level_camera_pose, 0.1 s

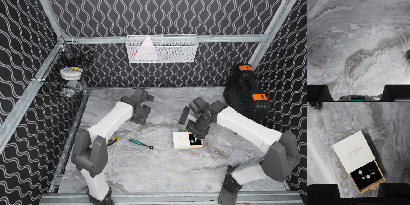R 232 750 396, -20 97 14, 42 -4 91, 19. L -76 751 471, 17 91 37, 91 -1 -41, 27. Camera 874, 0 77 64, 100 1 0
R558688349480597514542496591019 L481688368517591537591499459027

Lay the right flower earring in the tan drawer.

R560686346480597513549498587019 L481688368517591537591499459028
